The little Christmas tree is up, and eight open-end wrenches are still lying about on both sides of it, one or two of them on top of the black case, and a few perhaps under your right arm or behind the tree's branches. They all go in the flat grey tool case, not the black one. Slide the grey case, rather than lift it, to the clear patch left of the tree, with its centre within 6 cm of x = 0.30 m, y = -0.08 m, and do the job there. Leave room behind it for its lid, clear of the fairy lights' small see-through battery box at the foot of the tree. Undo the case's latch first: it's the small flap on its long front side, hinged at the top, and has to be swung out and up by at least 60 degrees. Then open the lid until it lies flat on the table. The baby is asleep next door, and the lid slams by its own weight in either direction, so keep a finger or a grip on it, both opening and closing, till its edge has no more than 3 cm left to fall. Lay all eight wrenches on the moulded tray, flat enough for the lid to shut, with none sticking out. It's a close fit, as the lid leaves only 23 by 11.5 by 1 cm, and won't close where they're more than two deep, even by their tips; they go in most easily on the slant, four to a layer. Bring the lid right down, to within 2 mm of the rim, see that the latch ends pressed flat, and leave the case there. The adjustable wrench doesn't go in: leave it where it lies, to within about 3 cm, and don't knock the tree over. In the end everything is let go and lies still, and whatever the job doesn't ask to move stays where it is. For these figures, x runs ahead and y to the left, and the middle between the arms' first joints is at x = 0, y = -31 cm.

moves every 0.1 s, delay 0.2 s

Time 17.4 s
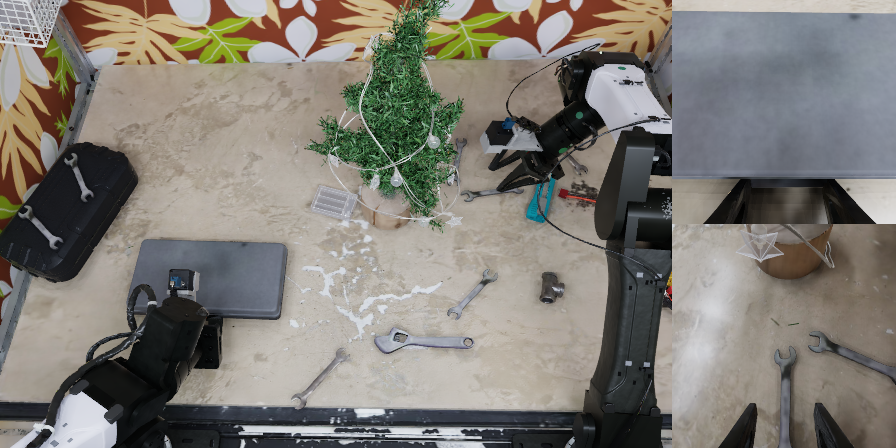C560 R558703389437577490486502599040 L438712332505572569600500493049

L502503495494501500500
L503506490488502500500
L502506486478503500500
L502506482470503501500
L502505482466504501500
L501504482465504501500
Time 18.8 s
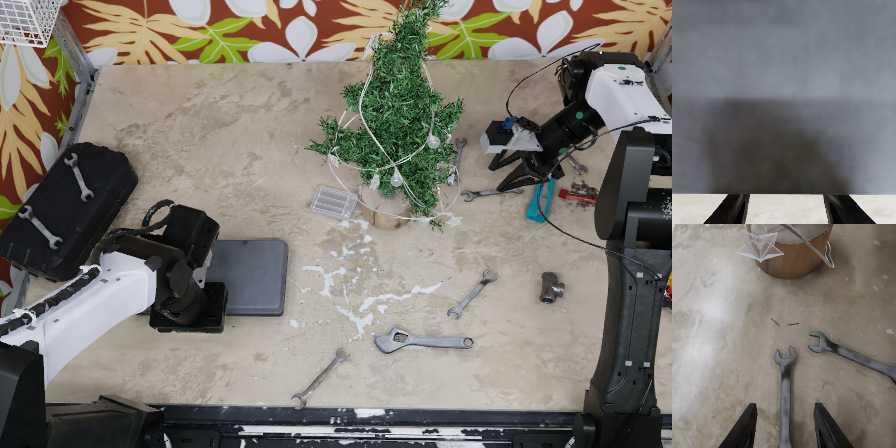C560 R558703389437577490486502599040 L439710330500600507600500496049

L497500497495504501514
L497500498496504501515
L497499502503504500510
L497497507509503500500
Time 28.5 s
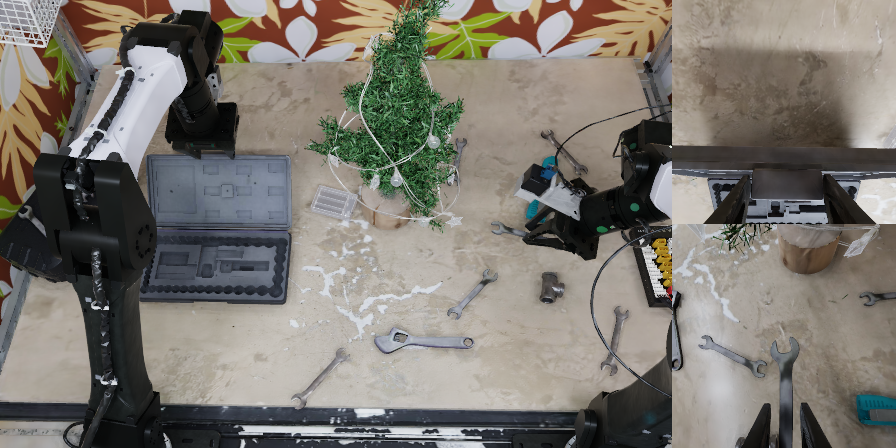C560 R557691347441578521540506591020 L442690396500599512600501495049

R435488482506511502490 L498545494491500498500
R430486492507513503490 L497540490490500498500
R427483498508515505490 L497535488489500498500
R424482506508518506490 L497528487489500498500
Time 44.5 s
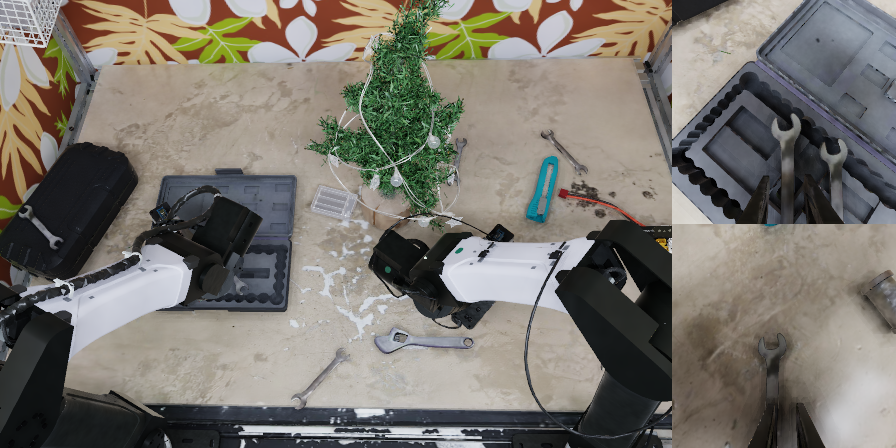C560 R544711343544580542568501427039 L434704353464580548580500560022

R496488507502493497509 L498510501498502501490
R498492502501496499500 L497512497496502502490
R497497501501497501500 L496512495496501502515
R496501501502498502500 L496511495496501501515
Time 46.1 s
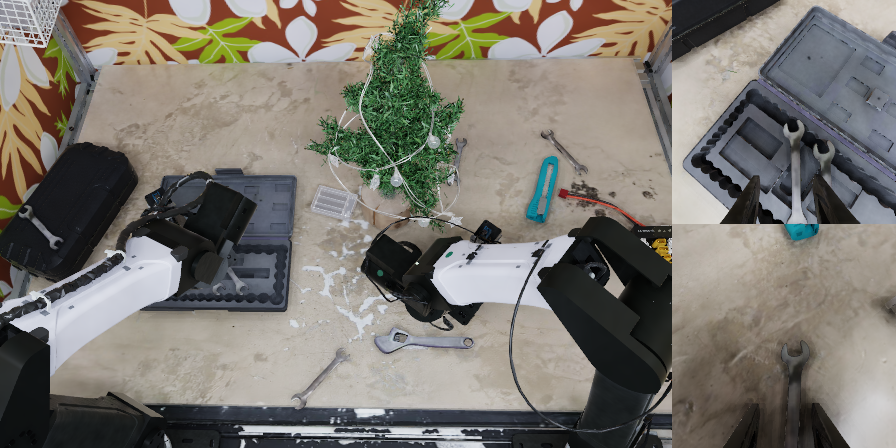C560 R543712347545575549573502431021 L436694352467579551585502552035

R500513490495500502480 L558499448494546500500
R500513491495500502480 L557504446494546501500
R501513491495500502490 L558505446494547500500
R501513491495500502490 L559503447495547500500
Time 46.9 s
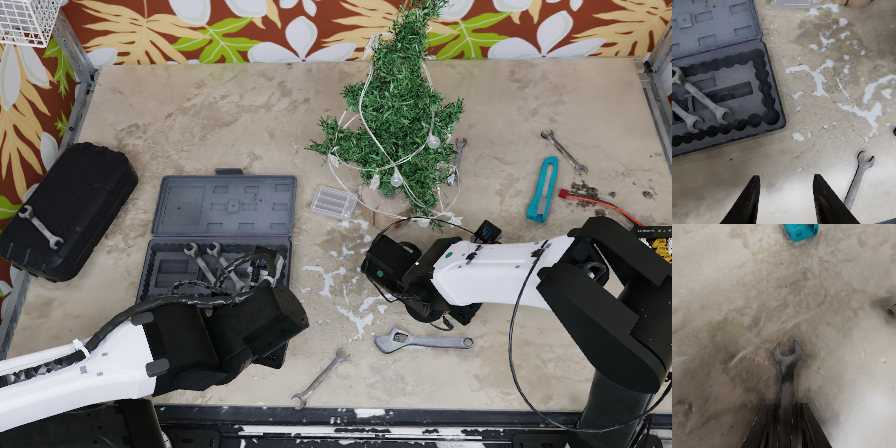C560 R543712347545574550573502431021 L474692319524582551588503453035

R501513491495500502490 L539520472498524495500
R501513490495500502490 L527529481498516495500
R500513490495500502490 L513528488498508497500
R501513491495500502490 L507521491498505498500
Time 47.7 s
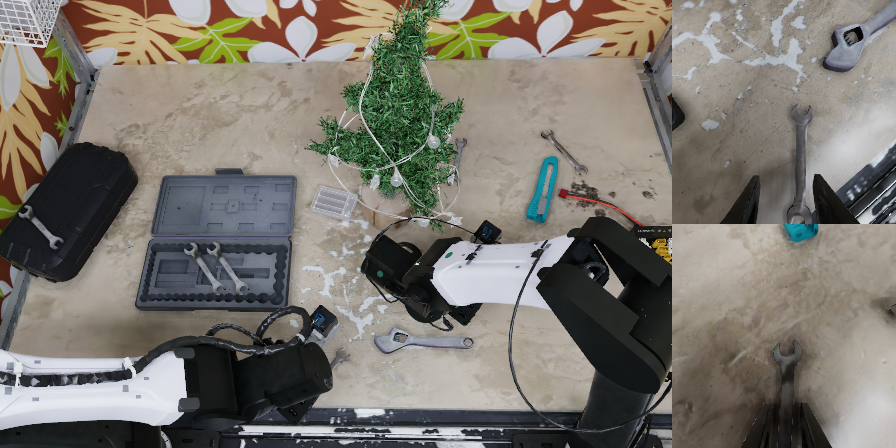C560 R543712347545574550573502431021 L482705310534584542574503433035

R501513491495500502490 L507497494498502497500
R501513491495500502490 L507497494498502497500
R501513490495500502490 L507497495499502497500
R500513490495500502490 L505497497499501497500
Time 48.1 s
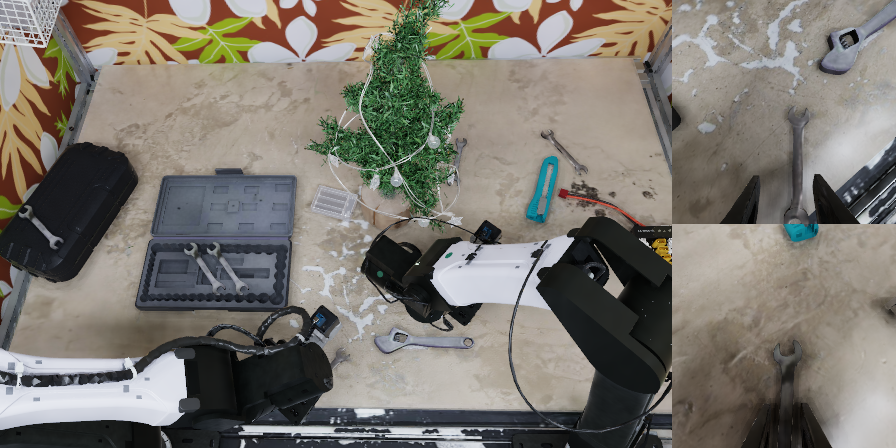C560 R543712347545574550573502432021 L482705309536584541573502432035

R501513491495500502490 L504497499
R501513490495500502490 L502498500
R501513490495500502490 L501498500
R500513490495500502490 L501498501
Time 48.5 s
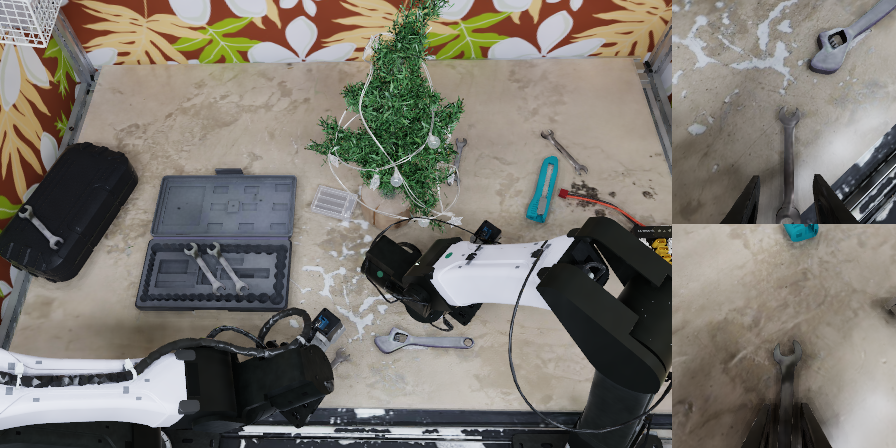C560 R543712347545574550573502432021 L483705308537584540572500431035

R501513490495500502490
R501513491495500502490
R501513490495500502490
R505495491496500498490 L505502502500501499500
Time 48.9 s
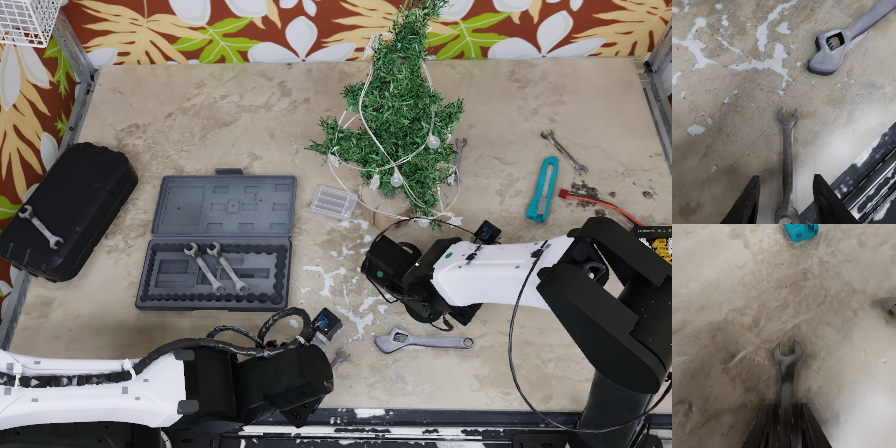C560 R543712347545574550573502432021 L484704308538583540572500431035

R510477491497501494490 L510505504501502497500
R510458487496500495490 L509512504501502497500
R506440485498500497490 L506520503
R491435486500493500490 L499525501
R481441485500486501490 L496525501
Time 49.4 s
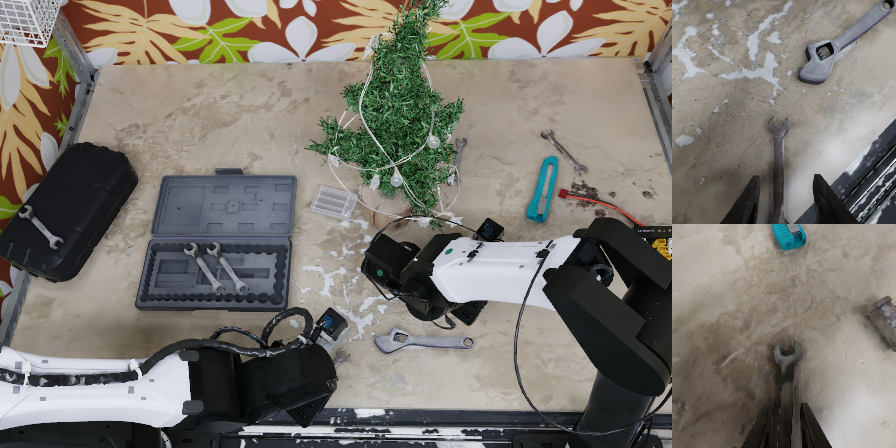C560 R543701345546574549573499432021 L486707308541582539571498430035

R466462480499474498490 L495521500500501502500
R455477476498464496490 L495519499
R449476471499462495490 L496513500500501502500
R448470468501464496490 L493512499500501504500
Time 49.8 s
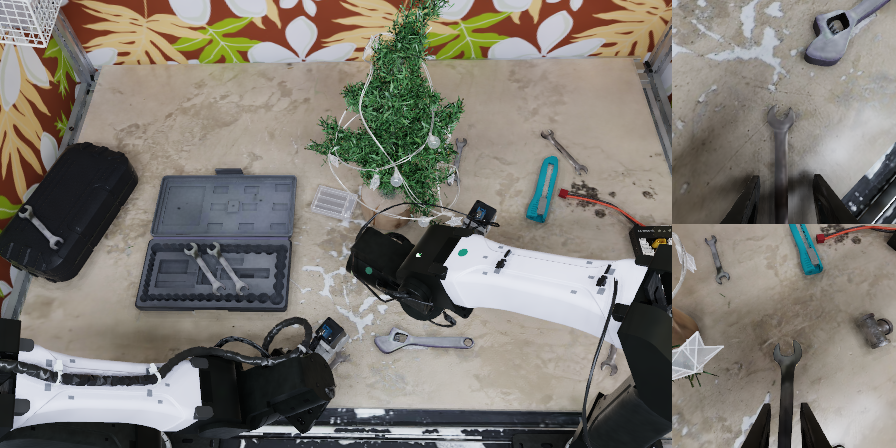C560 R533691340534574558586500448021 L486712308542582539571497430035

R445464476502469499490 L490512498499501506464
R441460485503472502490 L489512498499501506464
R429469502503469502490 L489512498499501506486
R417483513503464501490 L489512498499501506488
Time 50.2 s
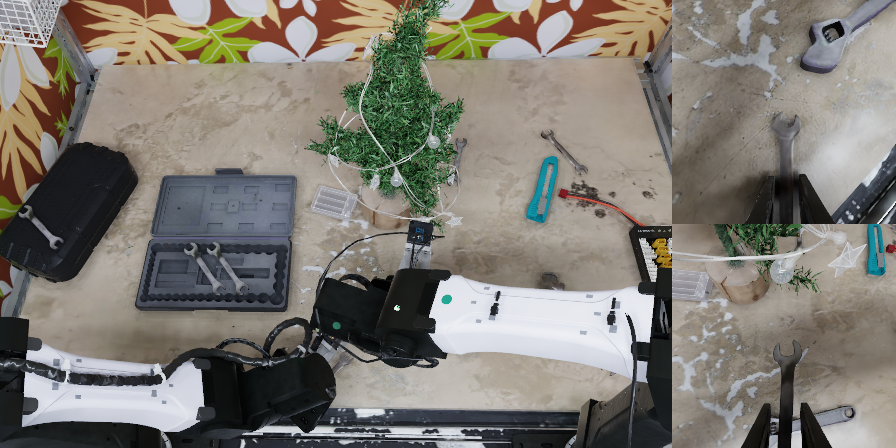C560 R511681331510573567599500485021 L487712308543581540571496430013

R410500521501461500490 L489512498499501506488
R408506524500460501490 L489512498499501506488
R409507528500460502490 L489512498499500506490
R409505530500461504490 L489512498499500506490
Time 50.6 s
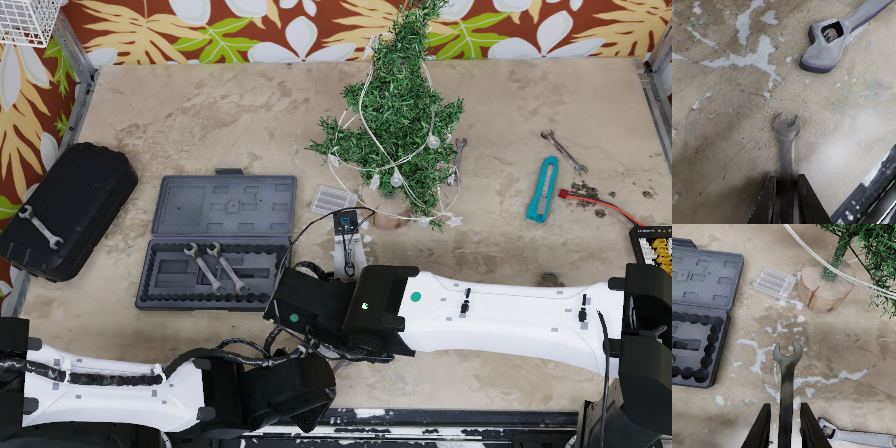C560 R491684336492575566599496515021 L487712308543581540571497429013

R412503529500463505490 L489512498499500506490
R414501528501466506490 L489511498499500506490
R431507523502474507490 L488512498499500506490
R448514518502481508490 L488512498499500506490
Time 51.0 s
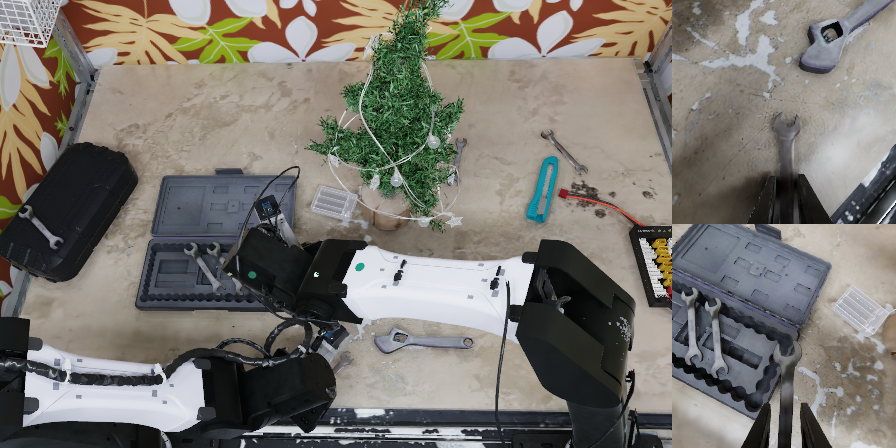C560 R465691348471577557588497548021 L487712309544581540571497429013

R469519509502488507490 L488512498499500506490
R480517506502494506490 L488512498499500506490
R487511503502496506490 L488512498499500506490
R492512501501497504490 L488512498499500506490
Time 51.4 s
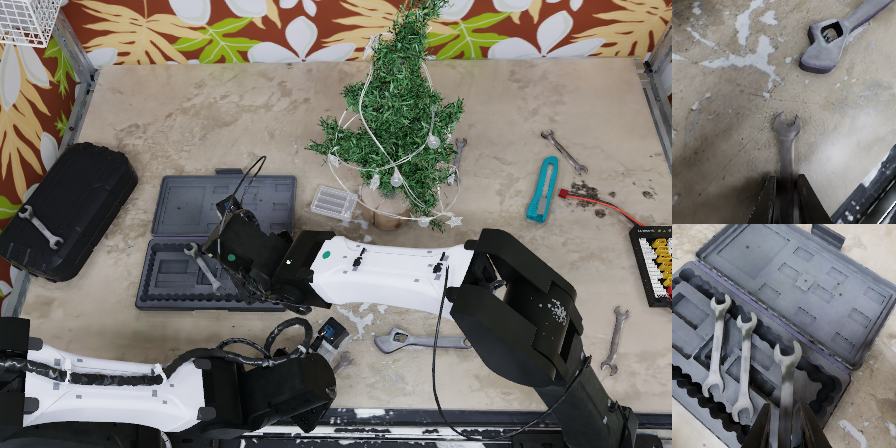C560 R458699351465577553582498557021 L487712309544581540571497429013

R494508501501497504490 L488512498499500506490
R493503501501498504490 L488512498499500506490
R492498502501498504490 L488512498499500506490
R492495502501498504490 L488512498499500506490
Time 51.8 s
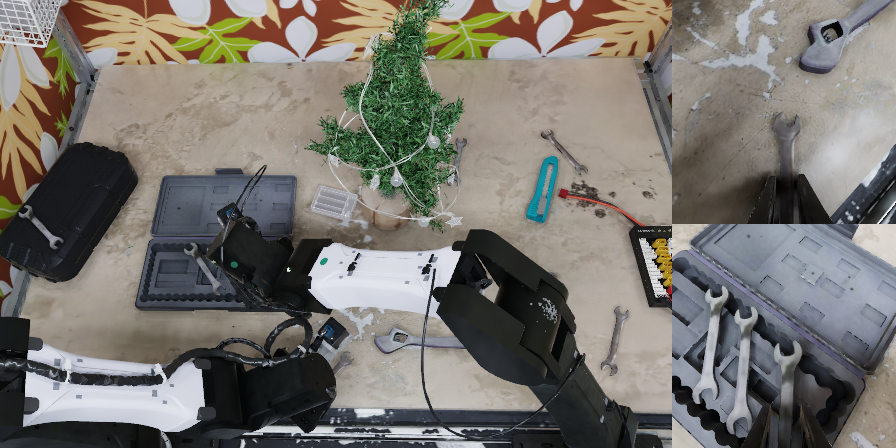C560 R459703351465577553582498557021 L487712309544581540571497429013

R492496502501498504490 L488511498499500506490
R492496502501498504490 L488512498499500506490
R493496502501498504490 L488512498499500506490
R495497502500499503490 L488512498499500506490
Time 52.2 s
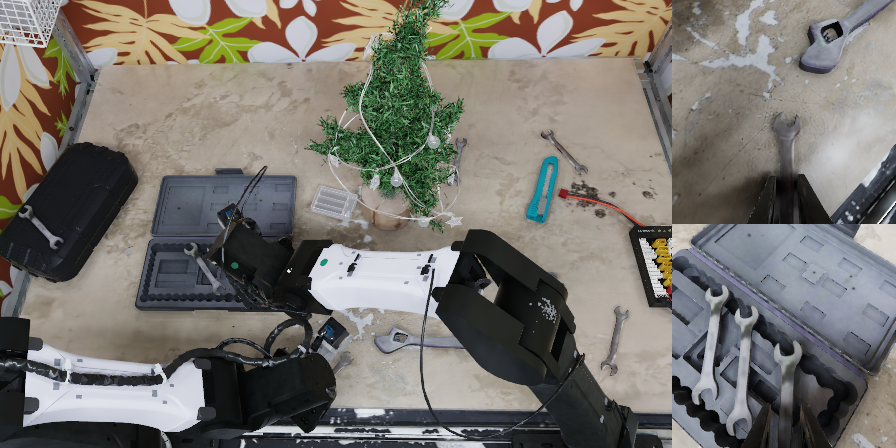C560 R458703351464576553582499558021 L487712309544581540571497429013

R498499501 L488512498499500506490
L488512498499500506490
L488512498499500506490
L488512498499500506490
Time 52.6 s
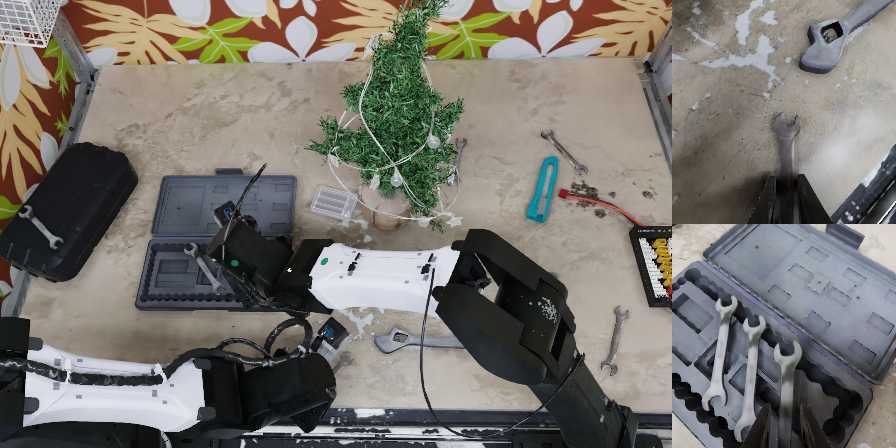C560 R456702351461575553581501559021 L487712309544581540571497429013

L488512498499500506490
L488512498499500506490
L488511498499500506490
L488512498499500506490
L488511498499500506490
L488512498499500506490
L488511498499500506490
R500502500500499500490 L488512498499500506490
R498502501501497501490 L488512498499500506490
R499506501501496501490 L488512498499500506490
R498508502501495501490 L488512498499500506490
R499507503501496501490 L488512498499500506490
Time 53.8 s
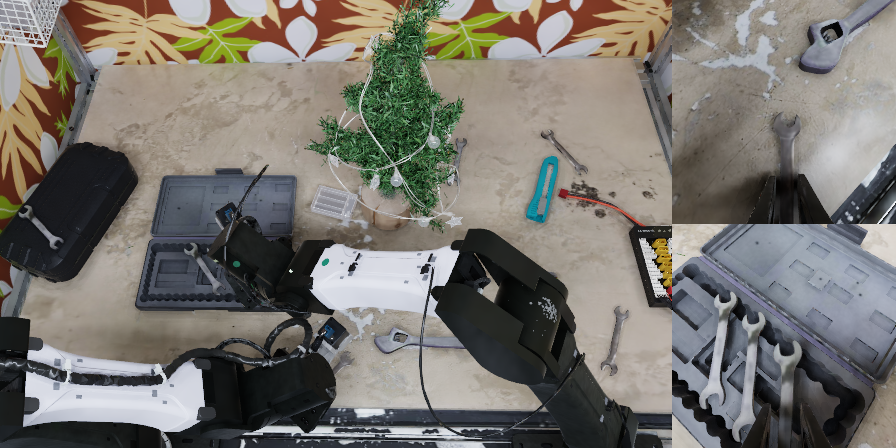C560 R457704351460576552580500560021 L487712309544581540571496429013

R498506503501497501490 L488511498499500506490
R498503502 L488512498499500506490
R498501501 L488512498499500506490
R498500500500499500516 L488512498499500506490
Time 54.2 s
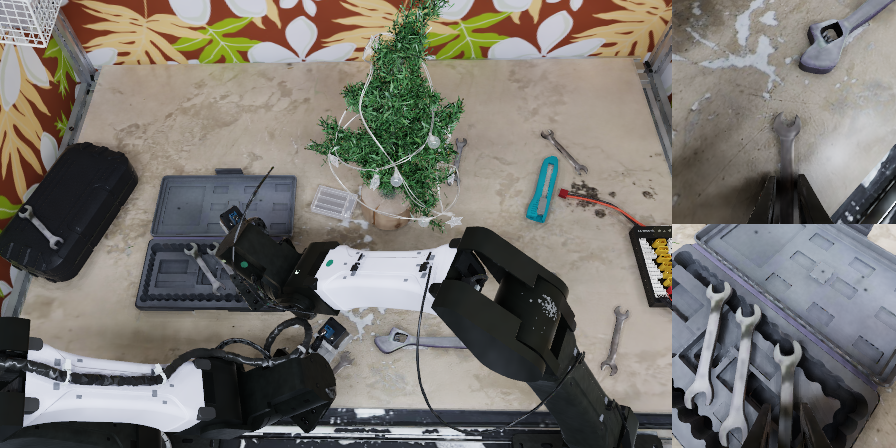C560 R458707352459576551579500562021 L487712309544581540571496429013

R498499500500499500516 L488512498499500506490
R498498501500499500514 L488512498499500506490
R498498501 L488512498499500506490
R499499500 L488511498499500506490
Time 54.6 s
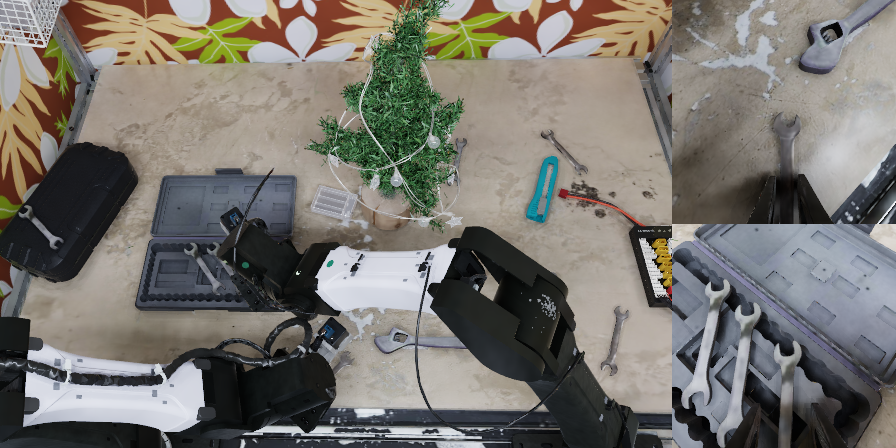C560 R458707352459576551578500562035 L487712309544581540571496429013

R500499500 L488512498499500506490
R502492499499500498500 L488512498499500506490
R503485498499500497500 L488511498499500506490
R501467497499498498500 L488512498499500507490
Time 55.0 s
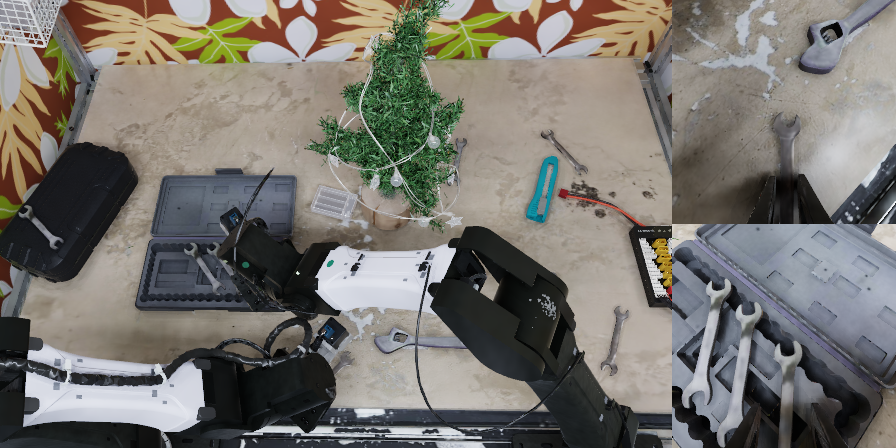C560 R458707351460576551578500563035 L487712309544581540571496429013

R497449498500497501500 L488512498499500507490
R507438491502489505521 L488511498499500506490
R518430484503481508521 L488511498499500506490
R543438473504473509510 L488511498499500507490
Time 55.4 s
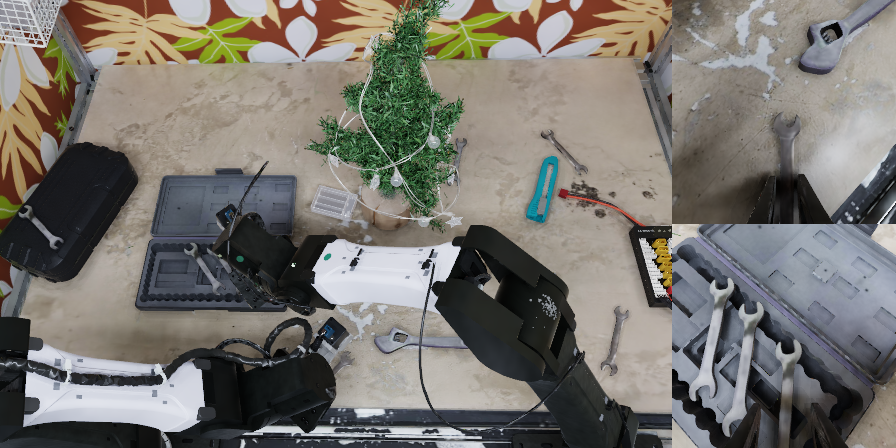C560 R459699350458577547574500567050 L487712309544581540571496429013

R557450466504467509500 L488512498499500507490
R567467459503464508500 L488511498499500506490
R567473456502461508500 L488511498499500506490
R566475453501460508500 L486512497498500507490
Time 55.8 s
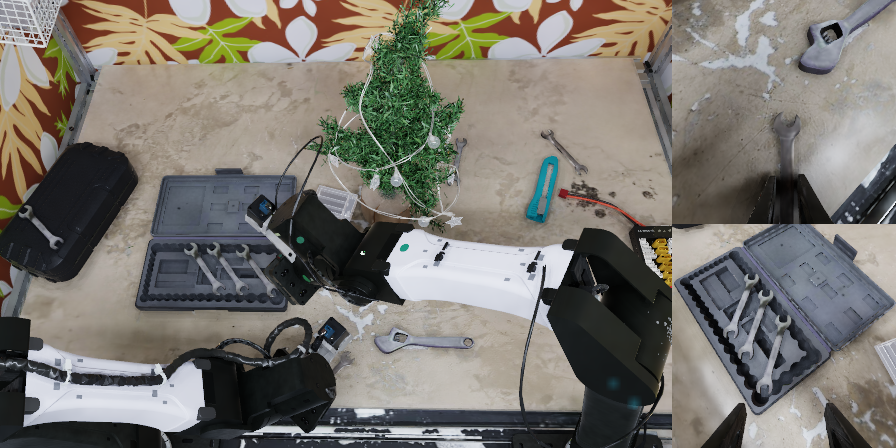C560 R478688342445575537558502582056 L487712309544581540571496429013

R568476450501459509500 L484514497498500508490
R571480450501461508500 L485501497498500508490
R574485450500463508500 L487489497498500507490
R573490466501474507500 L487470497498500507490
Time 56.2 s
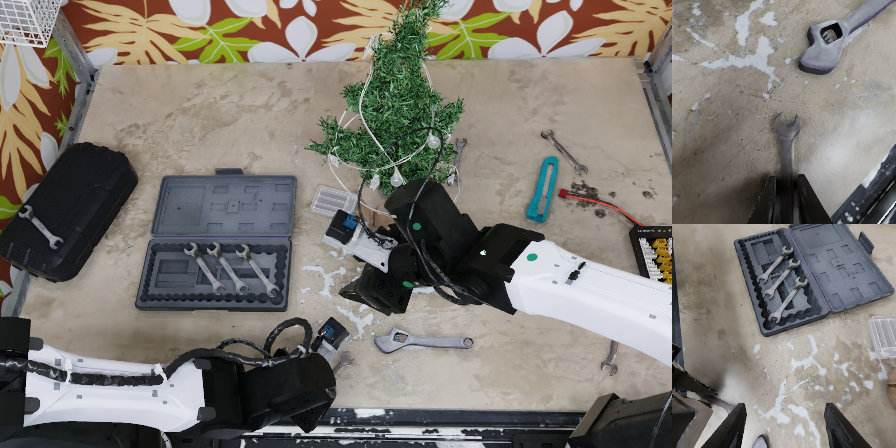C560 R503680333431570519530503595056 L487712309544581540571496429013

R573494479501483507500 L489454498498499506490
R569503508501503505500 L493440504500495501490
R564508531501518504500 L492438509501492498490
R550511548501533504500 L471455521501480499490
